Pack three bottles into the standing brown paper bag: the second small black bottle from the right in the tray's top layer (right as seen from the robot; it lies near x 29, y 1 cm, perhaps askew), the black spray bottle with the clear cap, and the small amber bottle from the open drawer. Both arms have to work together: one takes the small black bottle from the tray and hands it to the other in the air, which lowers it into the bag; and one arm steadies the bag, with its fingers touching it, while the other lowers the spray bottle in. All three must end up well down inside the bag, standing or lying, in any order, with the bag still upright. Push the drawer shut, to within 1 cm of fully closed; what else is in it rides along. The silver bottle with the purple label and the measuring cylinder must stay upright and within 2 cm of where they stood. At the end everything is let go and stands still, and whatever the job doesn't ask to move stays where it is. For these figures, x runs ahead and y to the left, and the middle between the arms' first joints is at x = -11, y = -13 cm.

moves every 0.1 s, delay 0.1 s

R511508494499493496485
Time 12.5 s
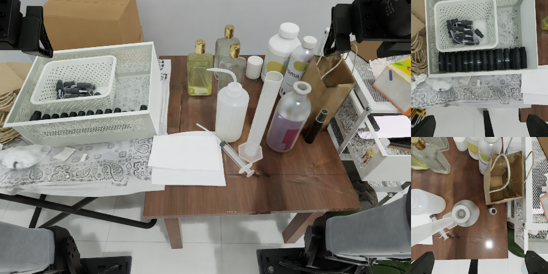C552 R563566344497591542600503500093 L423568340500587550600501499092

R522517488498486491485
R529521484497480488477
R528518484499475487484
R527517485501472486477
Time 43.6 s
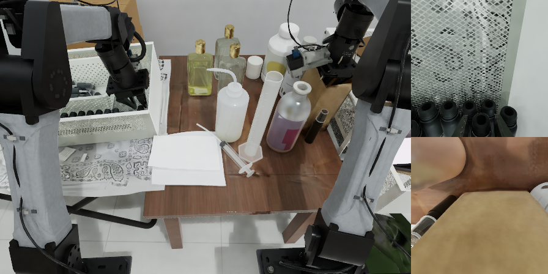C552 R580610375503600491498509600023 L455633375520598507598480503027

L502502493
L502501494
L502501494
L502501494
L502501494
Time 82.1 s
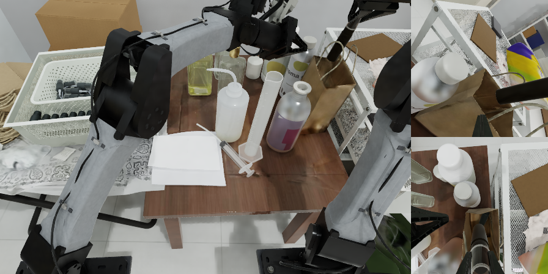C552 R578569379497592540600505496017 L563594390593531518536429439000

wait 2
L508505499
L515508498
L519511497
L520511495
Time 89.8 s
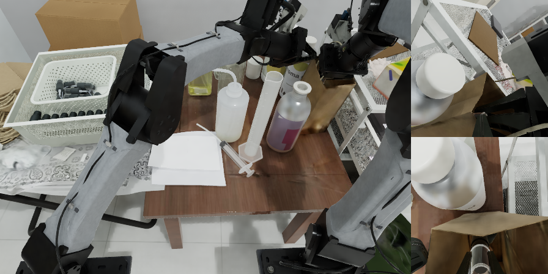C552 R576607380492590542599510497017 L570599389594529519534430437000

L501511496497500502500
L501510497497500502500
L500511497497500503500
R499501500499500500514 L501511497497500502500
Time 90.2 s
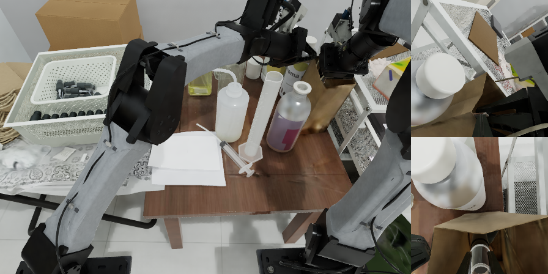C552 R576607380492590543599510497017 L570599389594529519534430437000

R499501500499500500510 L501509497498500502500
R500500500500500500506 L501510497497500502500
L500511497497500502500
L500511496497501502500
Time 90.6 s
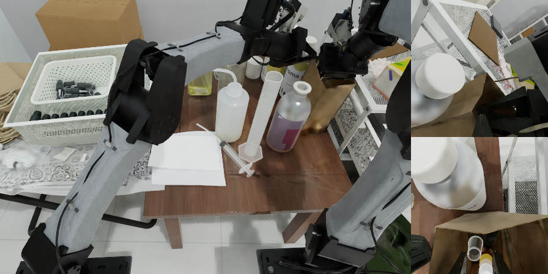C552 R575606380492590543599510497027 L570599389594529519534430437000

L500511496497501502500
L500511497497500503500
R501492494 L500511497497500503500
R502482489 L500510497497500502500
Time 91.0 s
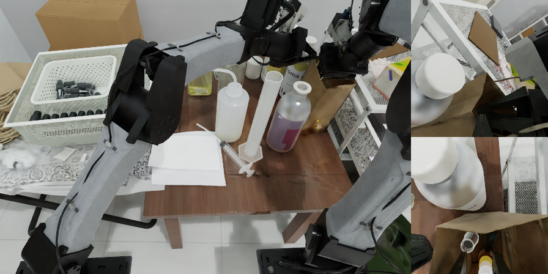C552 R575606380492590543599510497027 L570599389594529519534430437000

R502461480 L501491497498500496500
R503442478 L500473497498500490500
R506445475502498496491 L497468496498500490514
R509458472503496493491 L494462494497501491508
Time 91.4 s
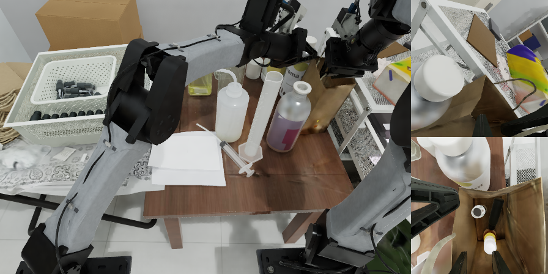C552 R574597371491592538599512496025 L571598390595525519532429437002

R509475466499495492500 L491455494499501491500
R509487475498496493500 L492457497501501492500
R510495472496496492492 L484447492502501492525
R511502465494496492492 L477439489504501492525
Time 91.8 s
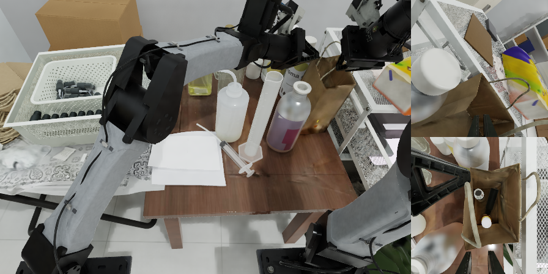C552 R574587361494592539600507500016 L571597388596523518529425441013

R512504456492495491500 L471434488504500492513
R511503466494496491500 L477441491505501492500
R513505467495496492500 L474440492505501492529
R516510463494496492500 L469439492505500493528
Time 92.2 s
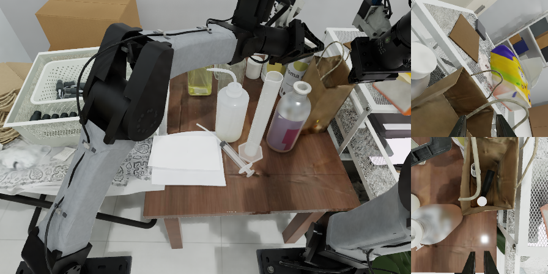C552 R576586350498593535600501504010 L567590382596521517527424441039

R518512457494496492500 L466436490505500493513
R514508467495496493500 L471438492506500492500
R515509468496496494490 L479447495506500493500
R518514466496496495490 L485459498505500494500
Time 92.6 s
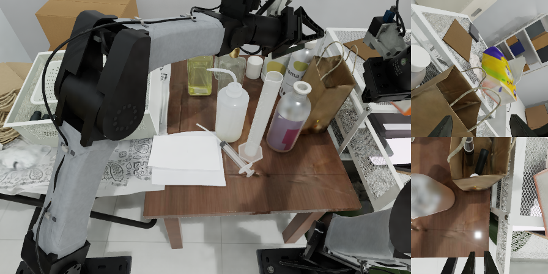C552 R580587338503594533600494505005 L561581380597518517525423441059

R521517460496497496500 L488468500504500495500
R514512470497495497500 L488468501504500495500
R513513472499494498500 L489465501505500495500
R515516471500494499500 L489465501505500495500
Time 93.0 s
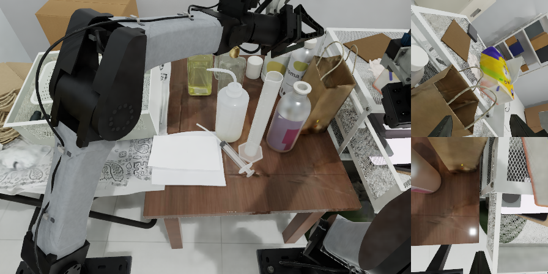C552 R586590326509594532599489504000 L560581379597518517525423441059

R518518467500495500500 L489465501505500495500
R513513478501494500500 L489465501505500495500
R513513479502492500500 L488465501505500495500
R515515475502493500500 L490467501505500495500
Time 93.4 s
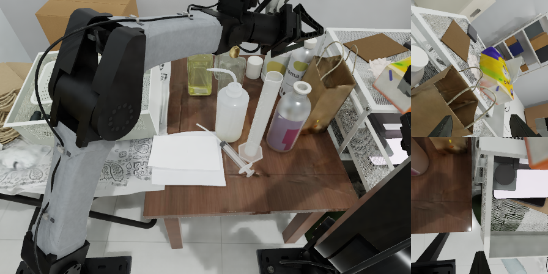C552 R592595315510594532599488503000 L560580379597518517525423441059

R518517471503493499500 L493473500504501496500
R513513479503492499500 L496481500503501497500
R513515481503491499500 L497483500503501497500
R515519480504492499500 L497484501503500497500
